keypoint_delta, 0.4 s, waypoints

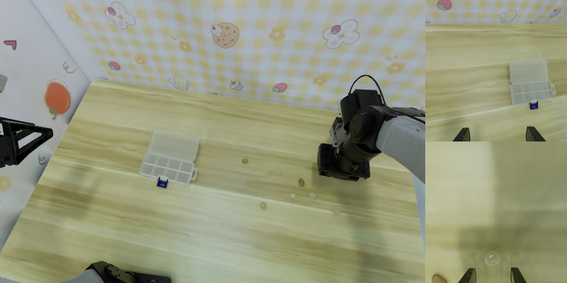R 259 588 180, 0 100 -1, 98 0 -21, 31. L -340 363 198, 40 71 58, 91 -22 -35, 49. Camera 615, -5 91 42, 100 6 0

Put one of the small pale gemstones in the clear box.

R499517501504501498495501499 L500500500496501502504499498
